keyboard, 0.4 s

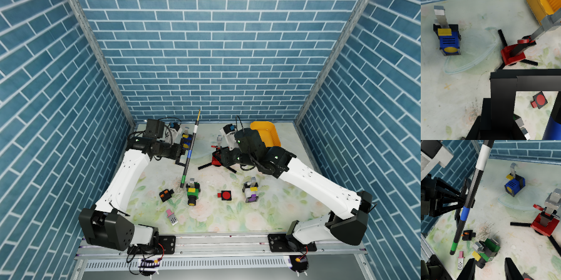R 35 568 398, -65 57 50, 75 37 56, 32. L -135 636 455, 42 78 46, 88 -23 -42, 26. Camera 877, 1 77 64, 100 -1 0

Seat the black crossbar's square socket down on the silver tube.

L> d38 r10 w1 i4 e1 l9 x26
